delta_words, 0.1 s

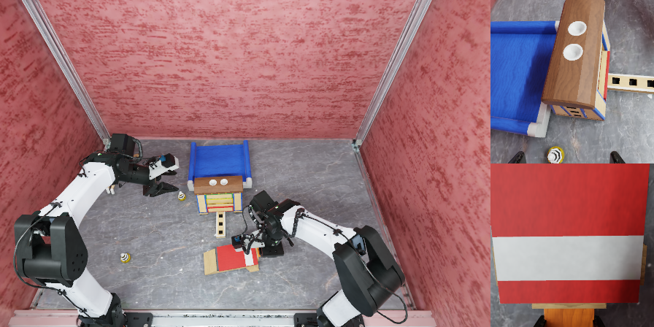R 60 844 333, -20 98 -2, -14 0 99, 30. L -229 704 506, 72 65 25, 21 14 -97, 56. Camera 893, 0 77 64, 100 0 0

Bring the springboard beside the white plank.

R left 7 up 9 near 4 ccw 2 tipleft 3 close 30 L right 0 tipaway 0 open 1
